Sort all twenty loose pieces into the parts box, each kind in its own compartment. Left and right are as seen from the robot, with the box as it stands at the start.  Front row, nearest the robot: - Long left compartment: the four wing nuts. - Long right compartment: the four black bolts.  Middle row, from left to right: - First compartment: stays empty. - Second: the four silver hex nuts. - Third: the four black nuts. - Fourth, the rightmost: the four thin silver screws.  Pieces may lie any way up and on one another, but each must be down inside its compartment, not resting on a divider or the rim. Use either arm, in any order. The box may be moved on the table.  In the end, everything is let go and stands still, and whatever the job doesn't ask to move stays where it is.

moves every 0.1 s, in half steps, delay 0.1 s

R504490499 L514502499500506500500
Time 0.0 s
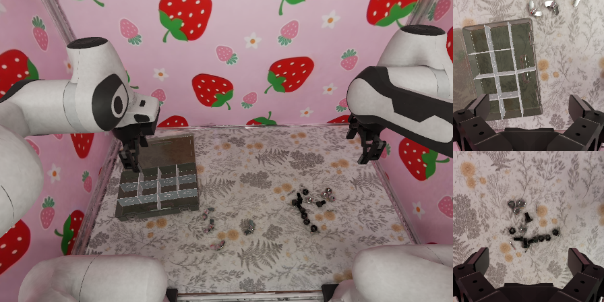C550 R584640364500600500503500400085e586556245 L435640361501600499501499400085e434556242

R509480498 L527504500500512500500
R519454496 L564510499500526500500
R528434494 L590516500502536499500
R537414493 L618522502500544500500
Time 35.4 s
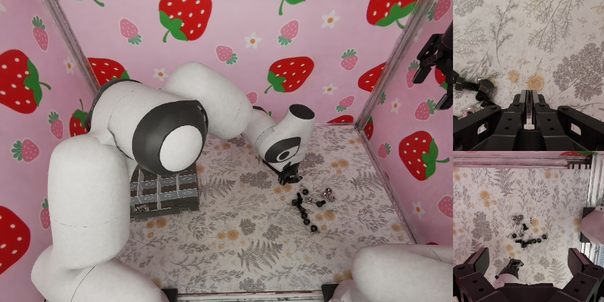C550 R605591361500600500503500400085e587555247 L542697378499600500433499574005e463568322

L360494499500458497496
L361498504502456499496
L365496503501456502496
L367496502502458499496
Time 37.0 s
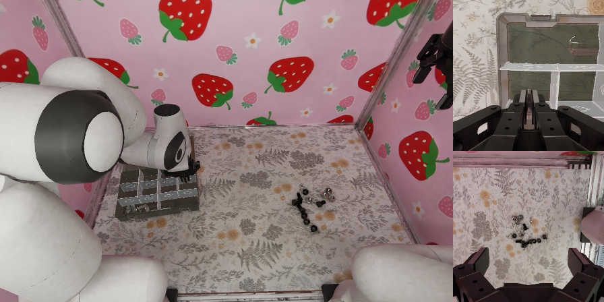C550 R605591361500600500503500400085e587555247 L455697381500600500401500485005e438552303

hold
L499512498
L499528498
L498550501
L498560504
L499546506
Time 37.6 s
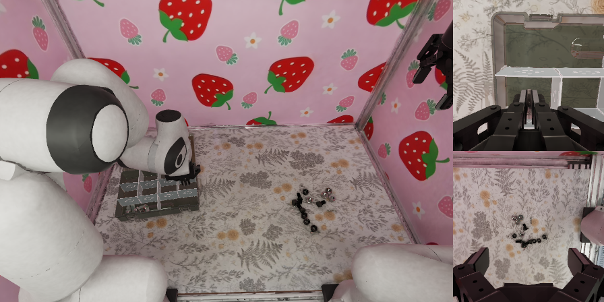C550 R605591361500600500503500400085e587555247 L455704381500600499401499485005e438554308

L501530504
L501508504503500500514
L501502502503500500509
L500500500500500500508
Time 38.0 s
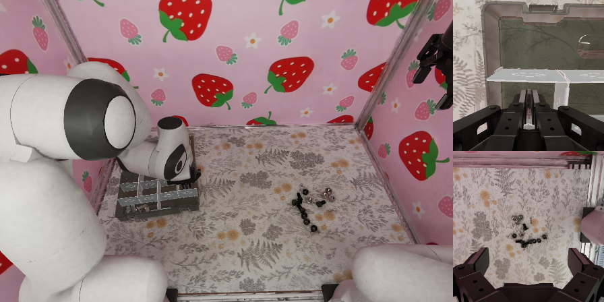C550 R605591361500600500503500400085e587555247 L455709381500600500401500485010e438557314

hold
hold
hold
hold
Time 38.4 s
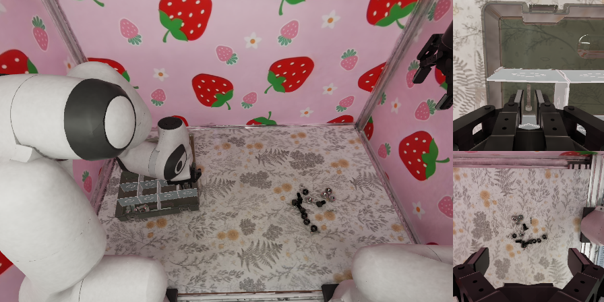C550 R605591361500600500503500400085e587555247 L455709381499600500401500485014e438557313

hold
L500488500
L500476500
L503448498
L508430494
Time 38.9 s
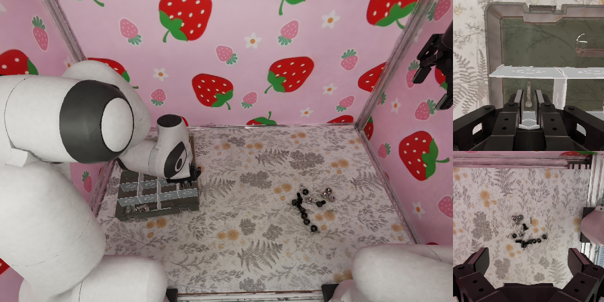C550 R605591361500600500503500400085e587555247 L455706382500600500401500485014e438555310

L532440486500500500519
L554460479500500500519
L589492469500502500517
L608498464500502500508
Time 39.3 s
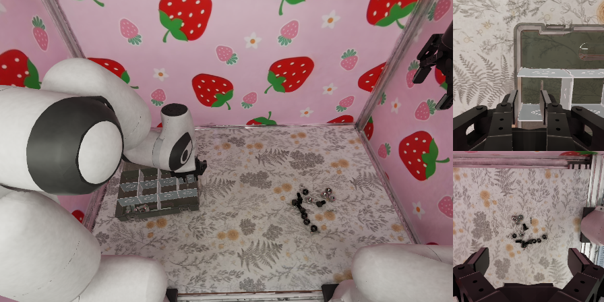C550 R605591361500600500503500400085e587555247 L463695379500600500401500486029e440551299

L620500460
L620500463
L619502466
L619504466500502500500
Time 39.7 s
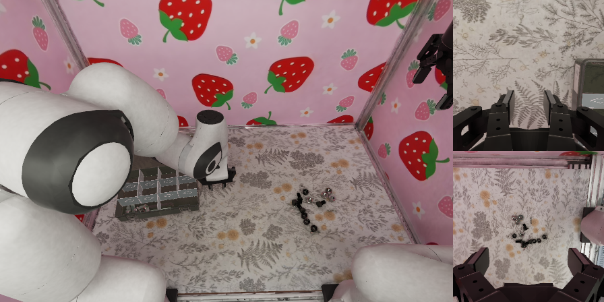C550 R605591361500600500503500400085e587555247 L488695370500600501401500487033e445552299

L621502465
L620502463
L621502465498502501500
L621502465
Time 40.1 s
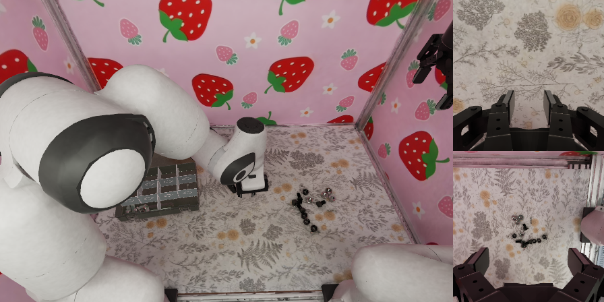C550 R605591361500600500503500400085e587555247 L514695362500600501401500489033e451554303

L621502465
L621504465
L621512465501502502500
L621520468
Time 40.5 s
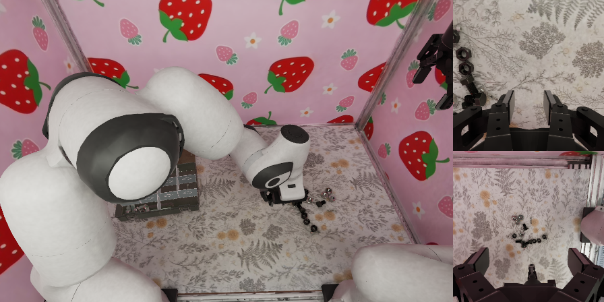C550 R605591361500600500503500400085e587555247 L540695354500600500400500490033e460559309

L609528472
L596530476
L563524488
L539514496
